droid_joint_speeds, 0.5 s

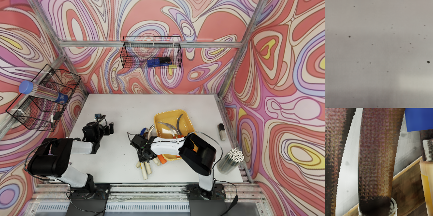R joints 62 106 64 -33 0 40, 179 28 31, 12 22 -97, 37 -91 -16, 21. L joints -1 89 22 41 -3 -1, 383 307 85, 89 4 -45, 4 -100 0, 93. Camera -139 -72 883, 64 0 -77, 0 -100 0

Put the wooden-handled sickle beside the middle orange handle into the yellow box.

[0.00, -0.18, 0.38, -0.58, 0.01, 0.00, 1.00, 0.00, 0.00, 0.00, 0.00, 0.00, 0.00, 0.00]
